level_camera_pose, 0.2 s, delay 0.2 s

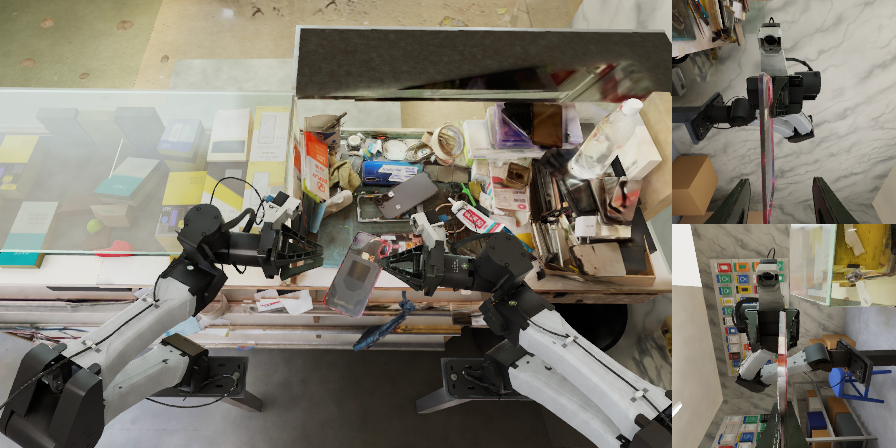R 92 648 271, -99 2 14, 2 100 -2, 4. L -29 632 278, 100 0 -9, 0 -100 0, 44. Camera 887, 1 88 47, 100 -1 0
R523662318401502514502600498004 L493658320600500491500400500044

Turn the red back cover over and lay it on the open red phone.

R523658317400500509500600500000 L493658320600500491500400500045
